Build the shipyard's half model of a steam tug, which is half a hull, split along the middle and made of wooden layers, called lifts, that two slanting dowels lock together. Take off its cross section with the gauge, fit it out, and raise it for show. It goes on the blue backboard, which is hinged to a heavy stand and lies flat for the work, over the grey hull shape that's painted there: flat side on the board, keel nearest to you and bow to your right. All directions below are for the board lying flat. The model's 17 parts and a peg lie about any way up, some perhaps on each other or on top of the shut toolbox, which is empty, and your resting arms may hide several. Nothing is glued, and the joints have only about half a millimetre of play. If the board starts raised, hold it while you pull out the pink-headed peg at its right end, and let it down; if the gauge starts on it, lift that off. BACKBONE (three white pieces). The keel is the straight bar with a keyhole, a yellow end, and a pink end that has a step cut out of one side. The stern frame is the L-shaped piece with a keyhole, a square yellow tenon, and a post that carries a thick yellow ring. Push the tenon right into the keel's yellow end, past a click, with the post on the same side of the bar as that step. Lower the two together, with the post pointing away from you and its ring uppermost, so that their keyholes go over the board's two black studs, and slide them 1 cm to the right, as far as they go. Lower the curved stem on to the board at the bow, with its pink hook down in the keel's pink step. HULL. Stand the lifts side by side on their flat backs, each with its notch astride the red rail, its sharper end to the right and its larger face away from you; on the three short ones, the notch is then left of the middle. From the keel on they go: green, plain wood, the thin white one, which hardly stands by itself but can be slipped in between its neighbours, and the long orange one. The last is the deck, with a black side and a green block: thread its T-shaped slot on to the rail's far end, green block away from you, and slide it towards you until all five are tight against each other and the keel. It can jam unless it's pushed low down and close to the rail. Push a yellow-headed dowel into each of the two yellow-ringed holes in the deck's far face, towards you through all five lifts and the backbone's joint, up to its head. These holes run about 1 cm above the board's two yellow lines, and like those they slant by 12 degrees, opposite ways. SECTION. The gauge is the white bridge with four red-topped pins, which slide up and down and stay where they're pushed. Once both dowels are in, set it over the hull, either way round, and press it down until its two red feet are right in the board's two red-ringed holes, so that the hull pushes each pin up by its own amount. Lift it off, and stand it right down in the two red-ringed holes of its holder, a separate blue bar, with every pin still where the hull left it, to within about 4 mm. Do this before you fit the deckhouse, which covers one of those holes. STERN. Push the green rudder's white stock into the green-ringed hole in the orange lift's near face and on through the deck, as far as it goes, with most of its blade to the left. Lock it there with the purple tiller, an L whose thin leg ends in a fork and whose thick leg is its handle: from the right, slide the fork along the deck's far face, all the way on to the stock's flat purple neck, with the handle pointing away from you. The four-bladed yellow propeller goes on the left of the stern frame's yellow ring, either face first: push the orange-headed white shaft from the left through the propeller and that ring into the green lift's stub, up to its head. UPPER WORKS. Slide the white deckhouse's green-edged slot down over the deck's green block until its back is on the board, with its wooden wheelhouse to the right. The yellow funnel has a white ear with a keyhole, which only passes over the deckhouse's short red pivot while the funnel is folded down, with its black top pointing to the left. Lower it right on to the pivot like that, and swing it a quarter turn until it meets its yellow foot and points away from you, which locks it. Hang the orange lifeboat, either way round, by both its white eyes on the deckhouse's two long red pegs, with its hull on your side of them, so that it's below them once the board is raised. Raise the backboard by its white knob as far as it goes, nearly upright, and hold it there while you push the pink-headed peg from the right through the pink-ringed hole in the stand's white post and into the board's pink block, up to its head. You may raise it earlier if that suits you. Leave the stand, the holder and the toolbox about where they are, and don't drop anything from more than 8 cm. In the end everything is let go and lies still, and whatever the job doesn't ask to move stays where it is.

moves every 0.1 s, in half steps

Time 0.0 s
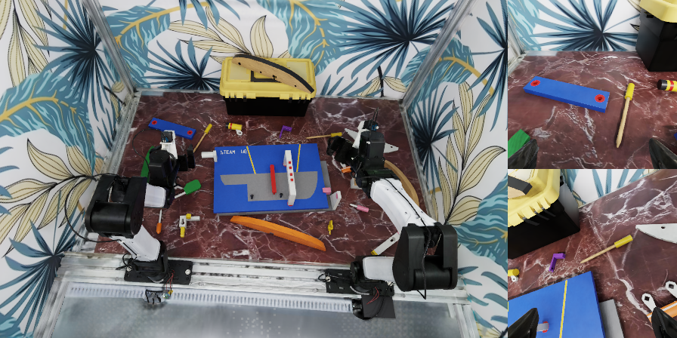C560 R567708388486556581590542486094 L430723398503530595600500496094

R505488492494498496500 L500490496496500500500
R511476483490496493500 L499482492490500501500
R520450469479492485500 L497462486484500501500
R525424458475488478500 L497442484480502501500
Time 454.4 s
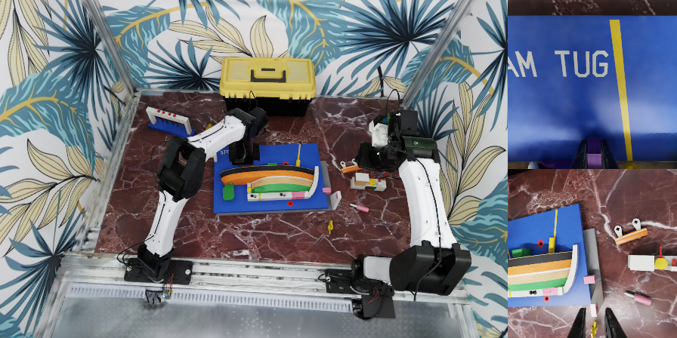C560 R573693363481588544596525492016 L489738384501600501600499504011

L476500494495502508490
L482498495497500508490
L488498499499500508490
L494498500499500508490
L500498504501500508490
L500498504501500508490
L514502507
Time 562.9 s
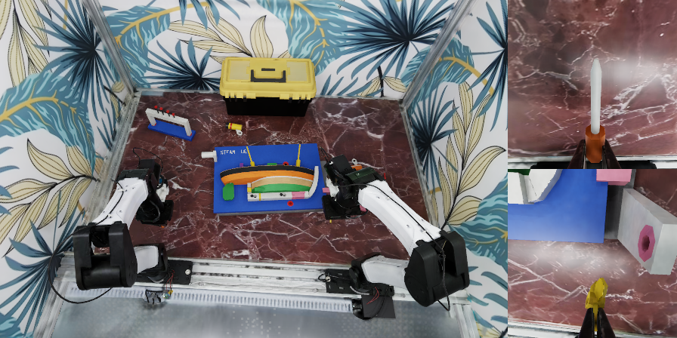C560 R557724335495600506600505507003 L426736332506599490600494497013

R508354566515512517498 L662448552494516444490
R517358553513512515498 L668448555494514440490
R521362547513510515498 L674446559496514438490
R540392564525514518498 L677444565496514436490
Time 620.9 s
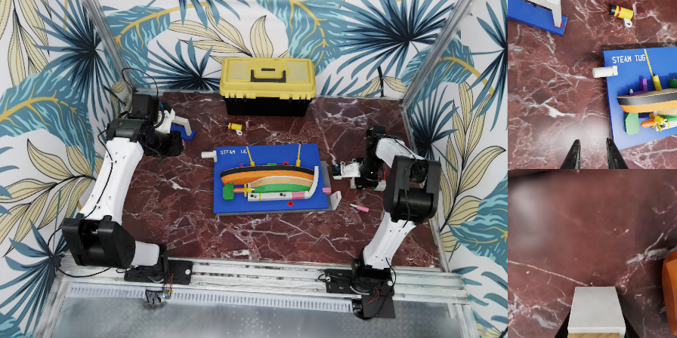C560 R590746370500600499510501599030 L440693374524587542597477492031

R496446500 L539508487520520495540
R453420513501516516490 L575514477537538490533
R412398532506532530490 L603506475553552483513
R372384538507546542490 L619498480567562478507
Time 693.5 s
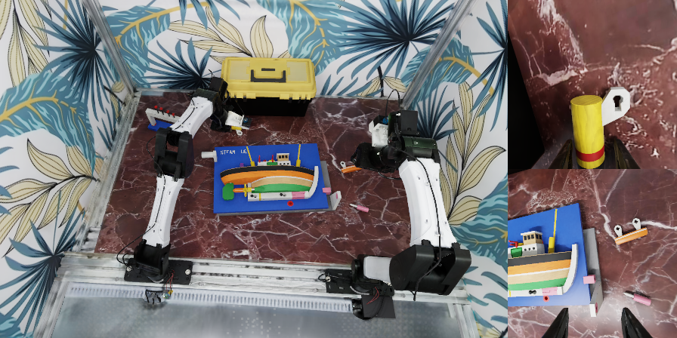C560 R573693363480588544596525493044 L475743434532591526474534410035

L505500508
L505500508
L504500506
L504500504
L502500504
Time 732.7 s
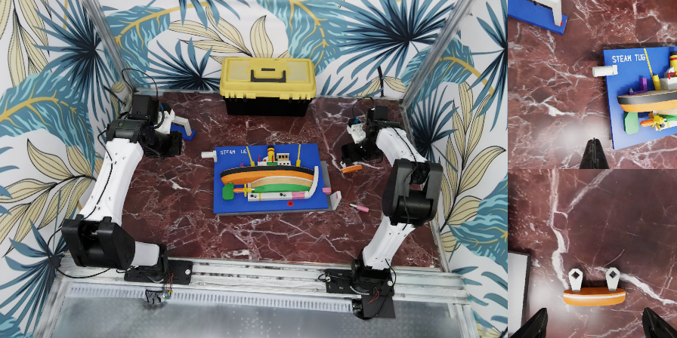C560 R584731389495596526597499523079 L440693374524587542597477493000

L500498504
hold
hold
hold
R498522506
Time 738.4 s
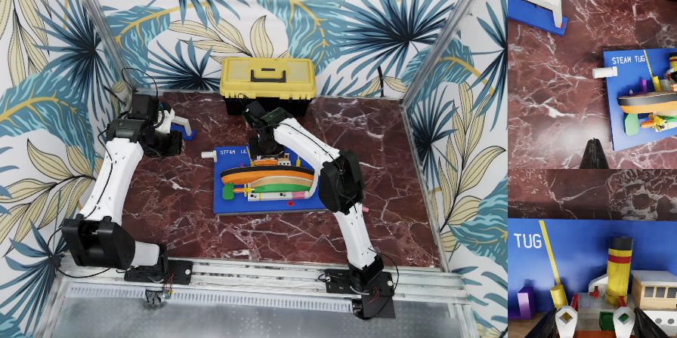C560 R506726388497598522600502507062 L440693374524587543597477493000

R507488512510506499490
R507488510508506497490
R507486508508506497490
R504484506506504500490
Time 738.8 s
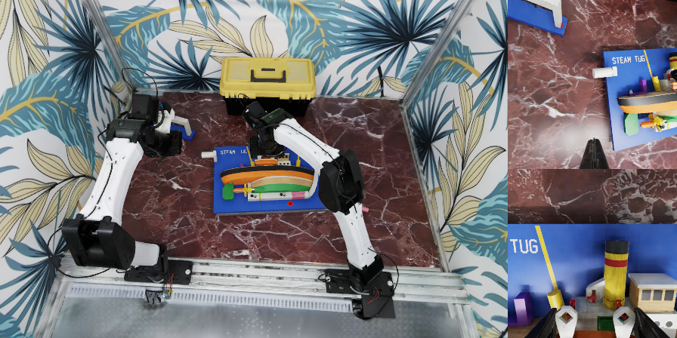C560 R506727389499597524600500505062 L440693374524587543597477493000

R502486504
R500486502
R500486502
R500488500
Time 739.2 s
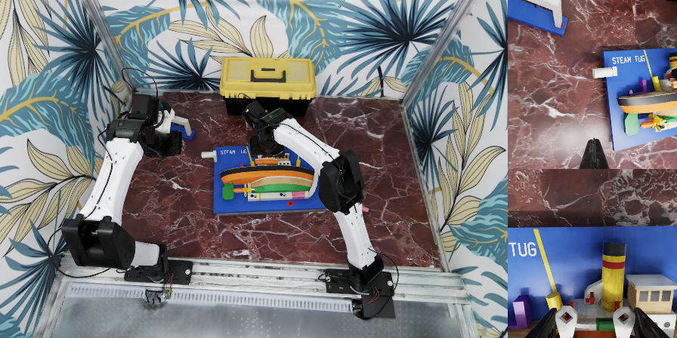C560 R507726389499597525600500504062 L440693374524587543597477493000

R498488500
R500490500
R500494500
R500500498
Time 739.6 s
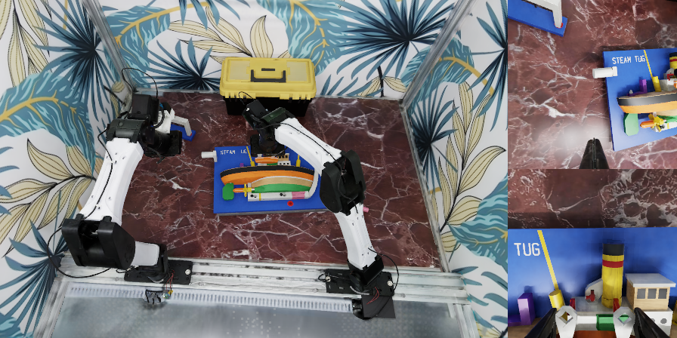C560 R507725390499597526600501504062 L440693374524587543597477493000

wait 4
R498502498
R498502494500496500490
R497502492
R497502492
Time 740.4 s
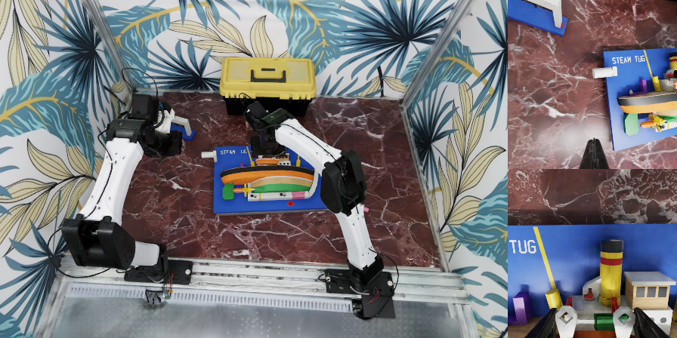C560 R507726389499597525600500504062 L440693374524587543597477493000

R496500494
R494500496
R492500499
R492500499
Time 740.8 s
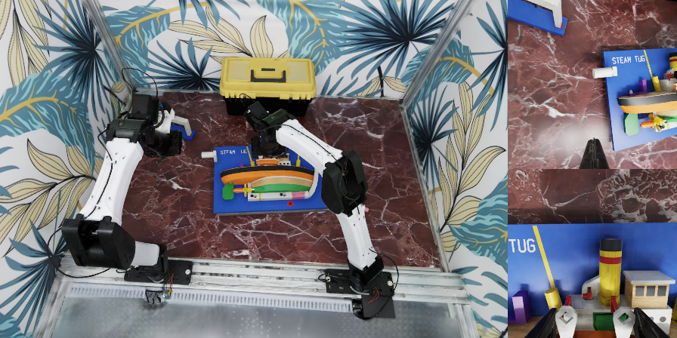C560 R507726388499597525600500504062 L440693374524587543597477493000

R494500498
R494500498
R496500498
hold
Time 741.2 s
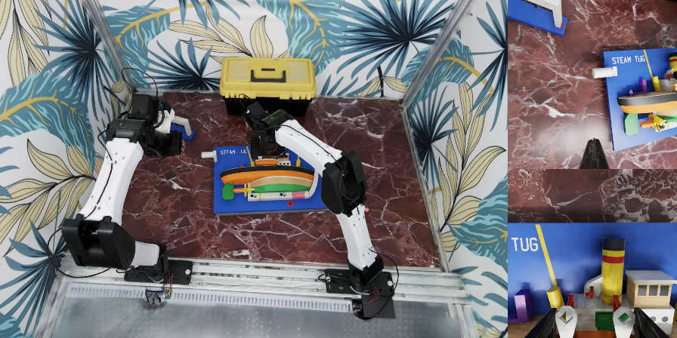C560 R507726388498597526600500505062 L440693374524587543597477493000

hold
R498502500
R498504500
R498506500
R500508500
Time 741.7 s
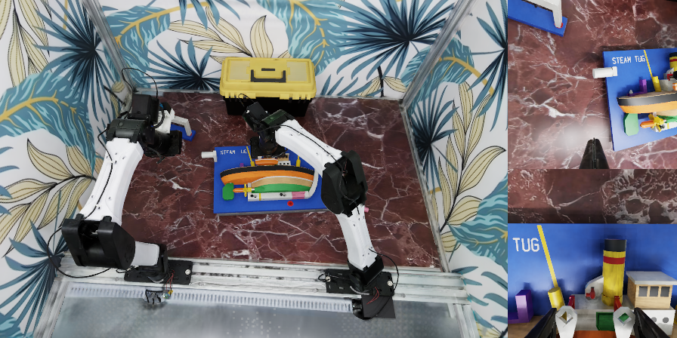C560 R507725388498597526600501505062 L440693374524587543597477493000

R500512498
R500514498
R502512498
R500510498
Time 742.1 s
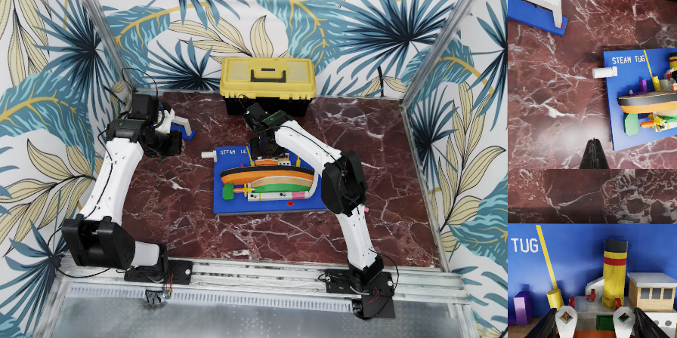C560 R507727388498597526600500505062 L440693374524587543597477493000

R500512498
R500514498
R500516498
R500518498
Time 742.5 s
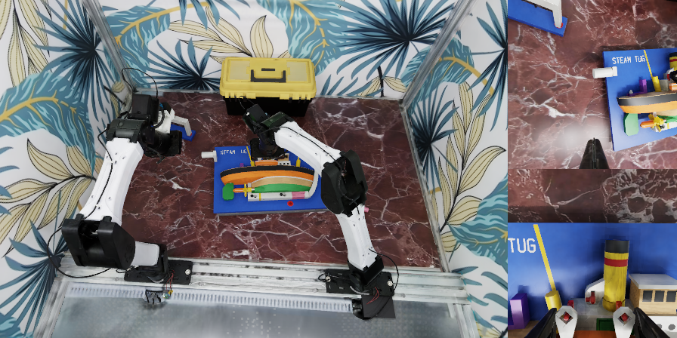C560 R507728388498597526600500505062 L440693374524587543597477493000

R500512498
R500510498
R500506498
R502506498
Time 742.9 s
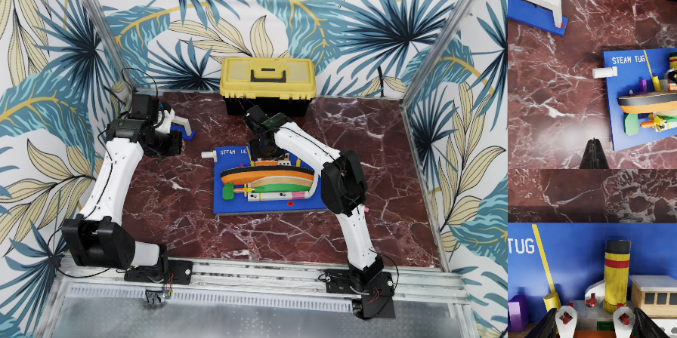C560 R507729388498597526600501505062 L440693374524587543597477493000

R500506498
R502506498
R502506498
R502504498
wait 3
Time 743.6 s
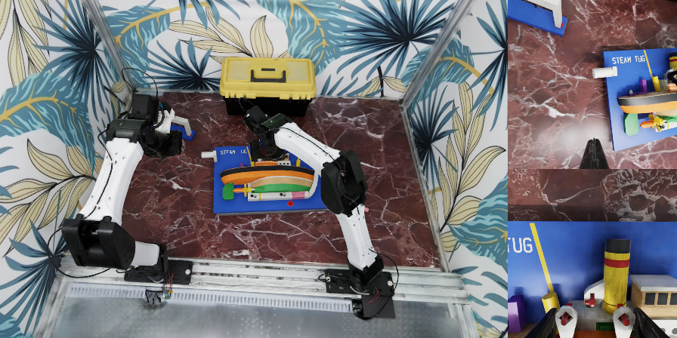C560 R507729388498597526600500505062 L440693374524587543597477493000

R500500500500498500517
R500500500500498500517
R500500500500498500516
hold
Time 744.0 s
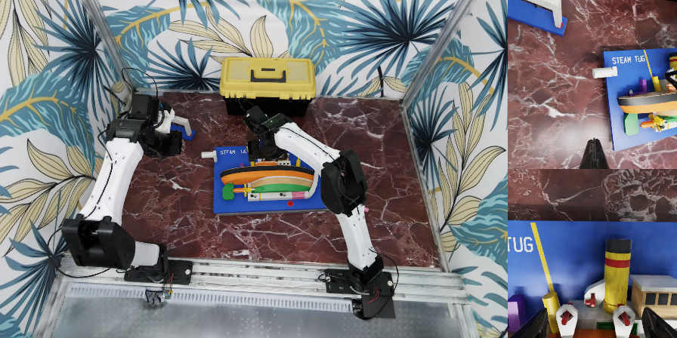C560 R507729388498597526600500506078 L440693374524587543597477493000

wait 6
R502482496
R501464490
R521444487498510502500
R539428487498520504500
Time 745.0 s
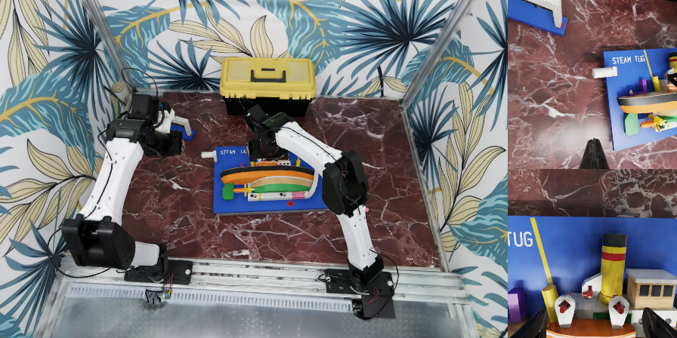C560 R508726387498597525600500506078 L440693374524587543597477493000

R586440494495546508500
R626464500491568511500
R660492498487584511500
R664512487485590509500
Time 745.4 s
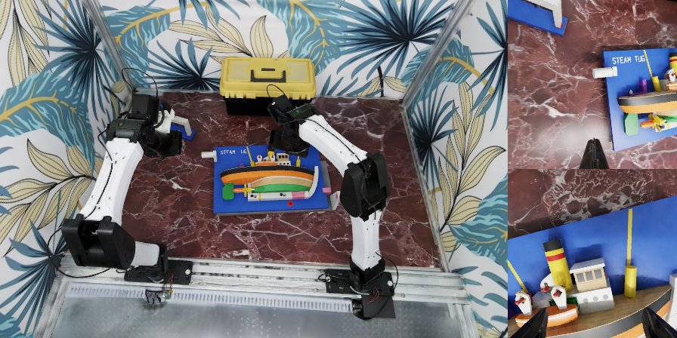C560 R528719387501597523597505475078 L440693374524587543597477493000

R646518470485590511500
R634514463489590513500
R625512456491590515500
R623512454493592514500
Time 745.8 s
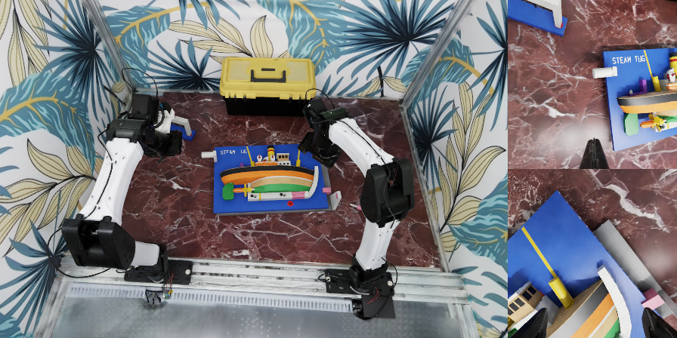C560 R551722381505599515576506435078 L440693374524587543597477493000

R617516446493592512500
R610520439493592512500
R602522429493592510500
R595522426493592510500
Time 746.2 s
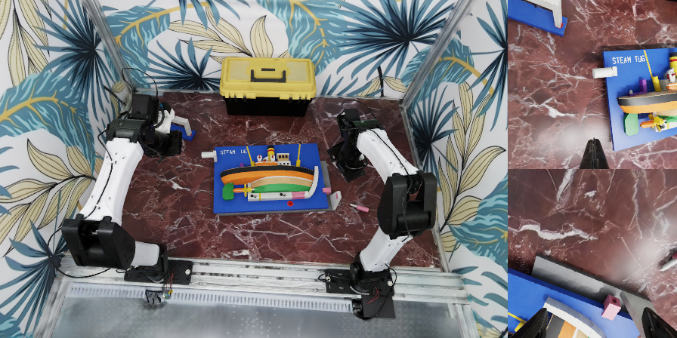C560 R570724371505599509539507408078 L440693374524587543597477493000

R585524418493592510500
R579528415493592510500
R565528416493586508500
R555526422493580508500
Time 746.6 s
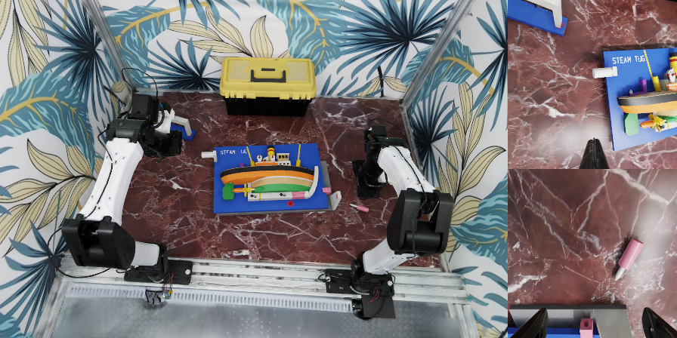C560 R584728357503600505495505400078 L440693374524587543597477493000

R538522435492566507500
R527520446492556507500
R516516461494542504500
R510514471494532502500
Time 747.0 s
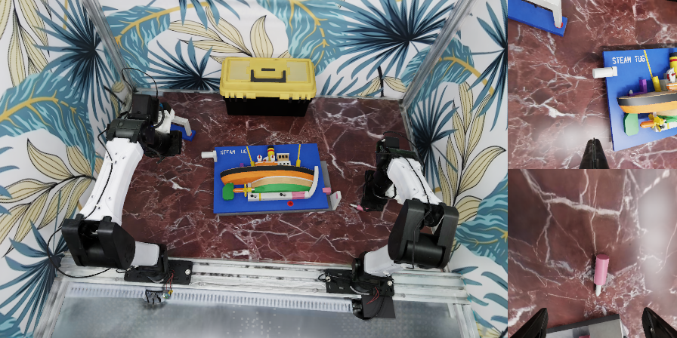C560 R588730349502600503470503405078 L440693374524587543597477493000

R505510482494520502500
R503506488494514502500
R503506490494510500500
R501506490494508500500
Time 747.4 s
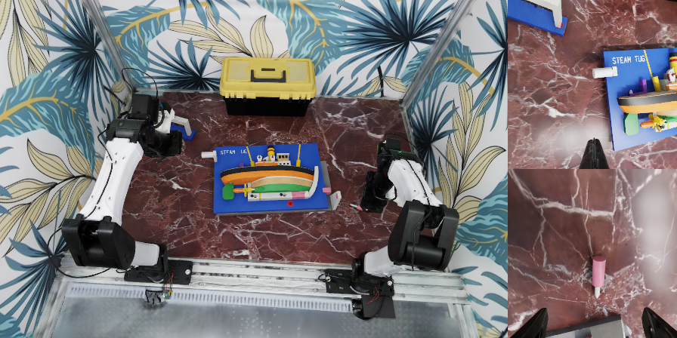C560 R588731349501600503466504406078 L440693374524587543597477493000

R501506490494506500500
R501506490494506500500
R501504490494504500500
R501504490494504500500
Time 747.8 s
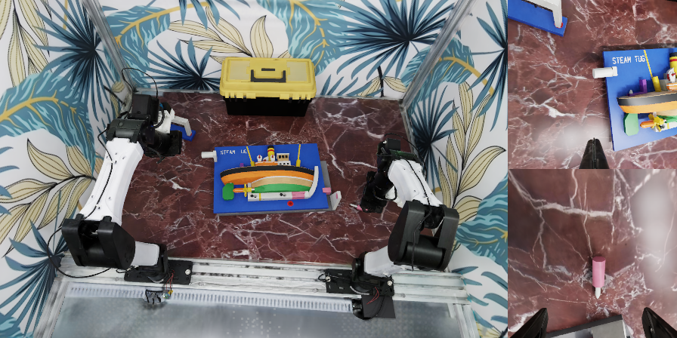C560 R589731349501600503464503407078 L440693374524587543597477493000

R501504490494502500500
R501504492
R502504494
R500504496
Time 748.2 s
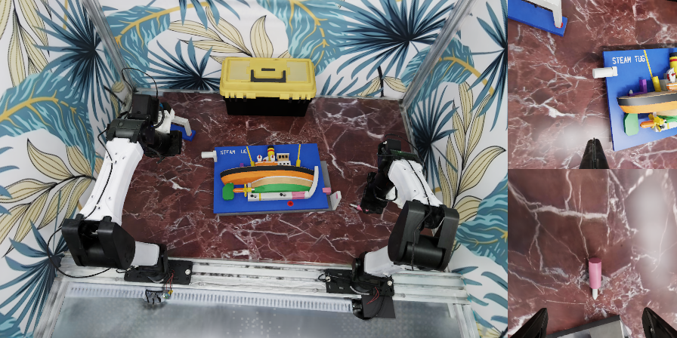C560 R589731348501600502463502407078 L440693374524587543597477493000

hold
hold
hold
hold
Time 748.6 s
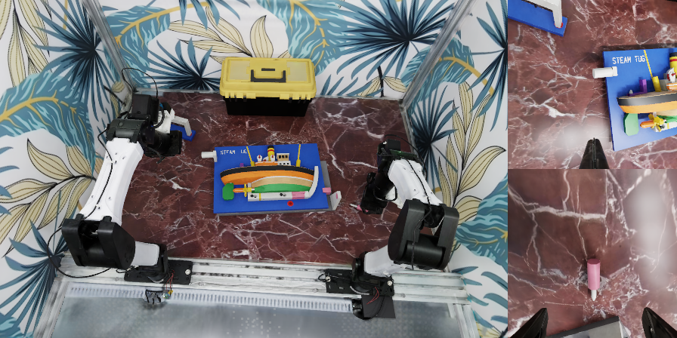C560 R589731348501600501463501407078 L440693374524587543597477493000

hold
R502510500500500498460
R504522500500500498460
R504530502500500498471
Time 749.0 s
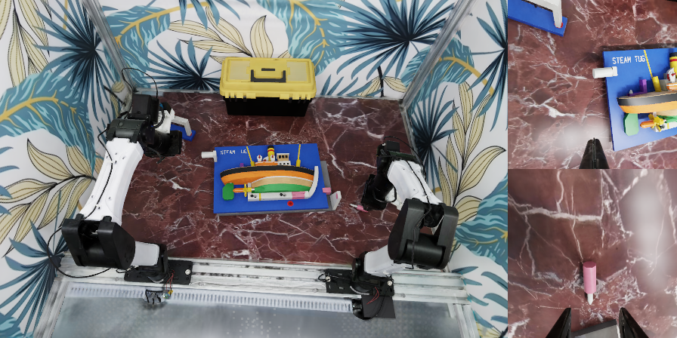C560 R588733346501600499463499407037 L440693374524587543597477493000

R507532508502500498492
R507532514
R507532514506500496500
R507530514506500496500
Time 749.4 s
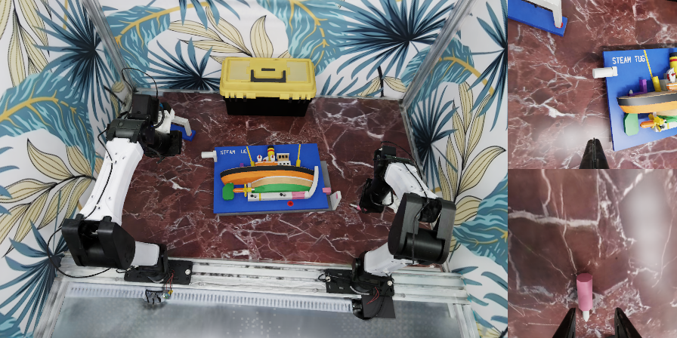C560 R588739345500600497463497407032 L440693374524587543597477493000

R507526516508500495500
R507522516508500495500
R507514516508500497500
R507512516506500498500
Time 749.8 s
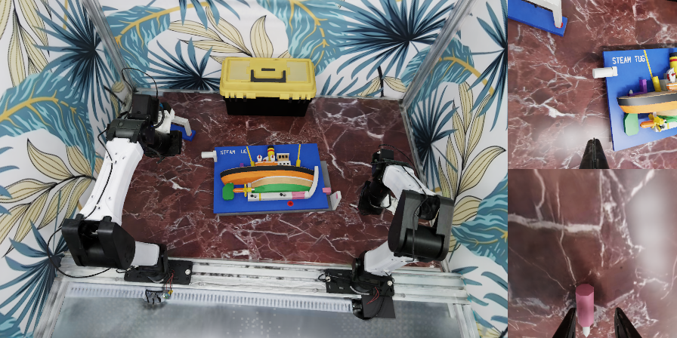C560 R589742346501600498463498407032 L440693374524587543597477493000

R507514514506500498500
R505518512
R505518510
R505512512
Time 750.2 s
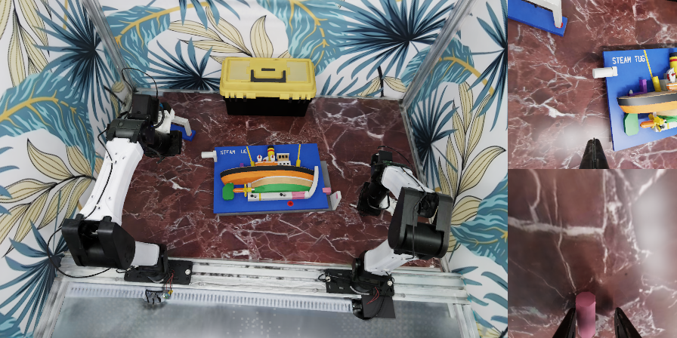C560 R589745346501600498463498407032 L440693374524587543597477493000

R505506512506500498500
R505502512
R505502510
R505500510
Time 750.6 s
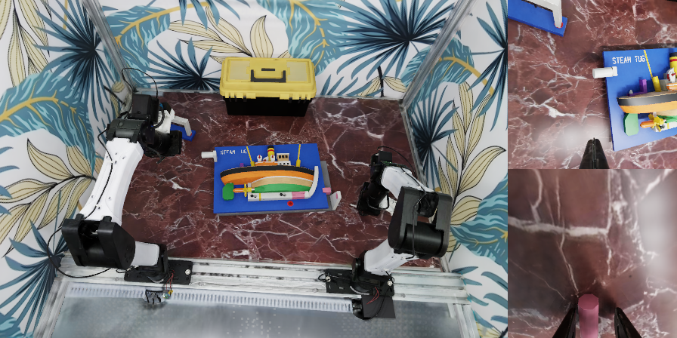C560 R589745346501600499463499407032 L440693374524587543597477493000

R505500508
R504500506
R502500504
hold
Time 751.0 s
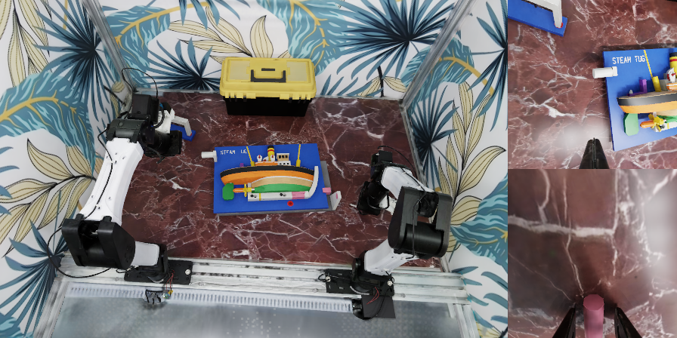C560 R589745347502600500463501407032 L440693374524587543597477493000

hold
hold
R500500500500500500469
R500500500500500500469
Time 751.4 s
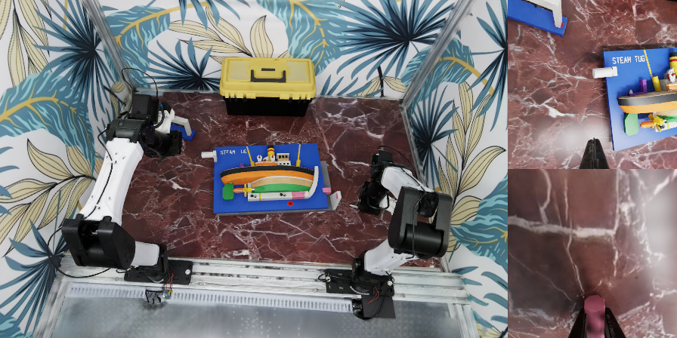C560 R589746347502600500463501407014 L440693374524587543597477493000

R500500500500500500487
R500500500500500500487
R500500500500500500487
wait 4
R500478500 L502510506504514504540
R500458500 L507518510508526507540
R490430507500482502490 L511536519517548513530
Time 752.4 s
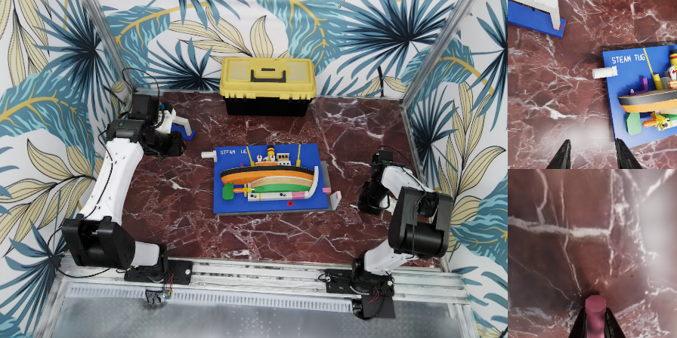C560 R589744347502600499463500407014 L440694374525587543597479486039

R483406515502466502490 L518550527523564519505
R471398520502444502490 L520556533529576520500
R459402515500430504490 L523554539535582522500
R452430503496436504490 L523550543539586521500
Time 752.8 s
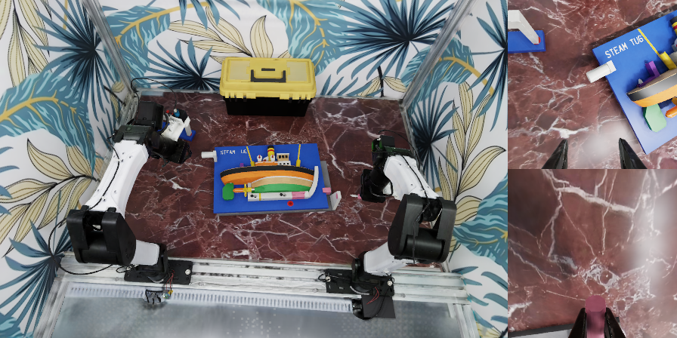C560 R586731352502600502485503401014 L443703377531586541588491453043

R450452495496448504490 L525548544539588521500
R455476489496466506490 L525546544539588521500
R463486492498480504490 L525548540539588520500
R476486500502492504490 L524550537539588520500
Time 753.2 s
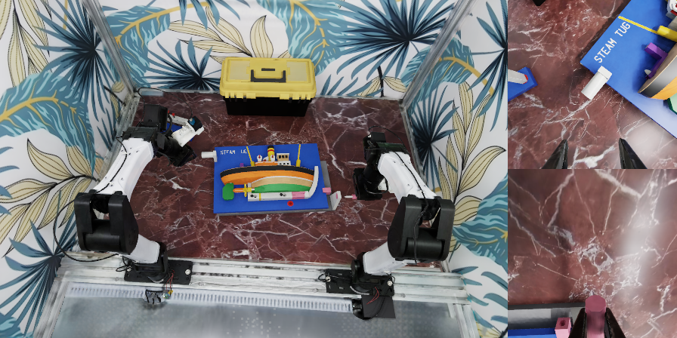C560 R581729351501600499502499400014 L446711383539583539562508422043

R484486501504494504490 L524550535539588520500
R490486501504498504490 L524546531537584518500
R490486501504498504490 L524542527533578516500
R490486501504498504490 L519536521529566512500
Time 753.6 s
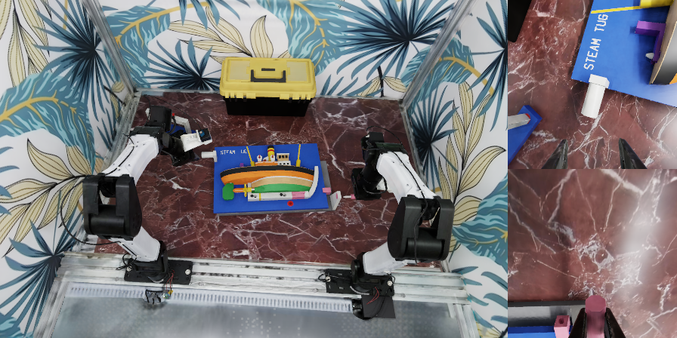C560 R580729351501600499503499400014 L448719387545582535527525407043

R490486501504498504490 L517528517525556508500
R492486501 L515516513520542505500
R492490501 L513508511516530501500
R494494502 L510502507512520499500
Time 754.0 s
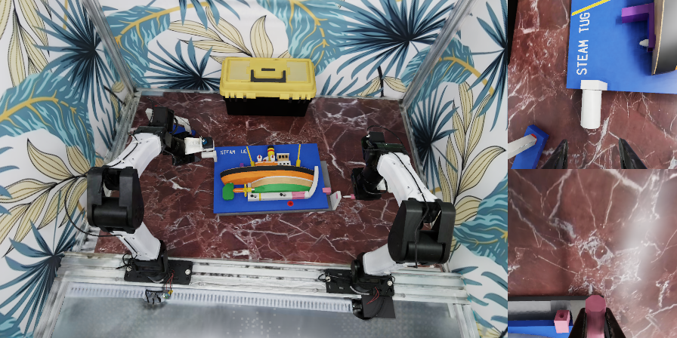C560 R579727351500600500504500400014 L450722389547582533508533406043

R496496504 L508500505508514497500
R500496504 L508500503504508496500
R500498504 L508500501502506494500
L508500501502506494500
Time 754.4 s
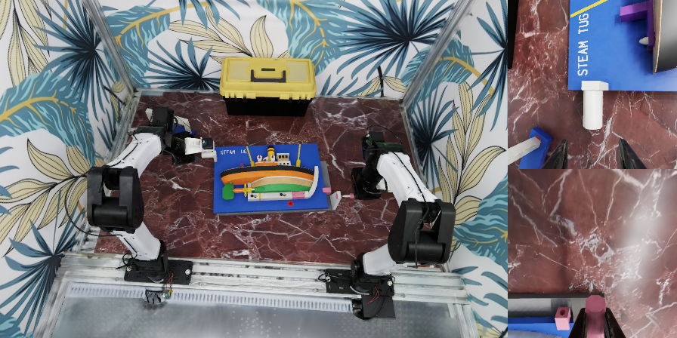C560 R579727351500600501504501400014 L450722389547582533505535406043

L508500501502504494500
L506500502500504494500
hold
hold
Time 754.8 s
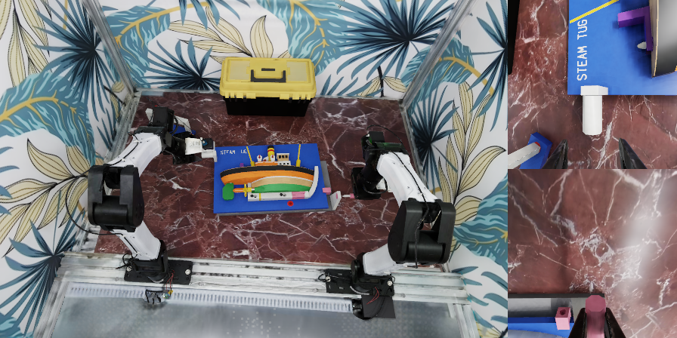C560 R579727351500600501504501400014 L451722389550581532504535406043

hold
hold
hold
hold
